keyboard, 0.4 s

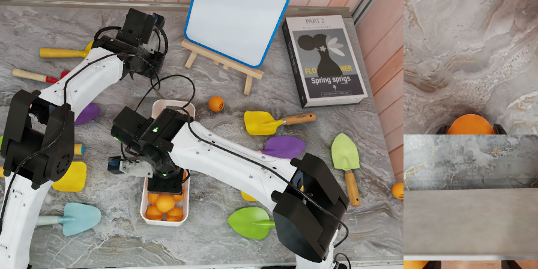R -6 780 222, 2 100 -1, 4 0 100, 50. L -61 832 555, 23 83 50, 92 -1 -40, 39. Camera 856, 8 92 39, 100 -9 0

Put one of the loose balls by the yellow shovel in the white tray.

R> d74 r51 s4 i3 e10 l1 x1 L> a1 r39 s10 e2 j1 x4
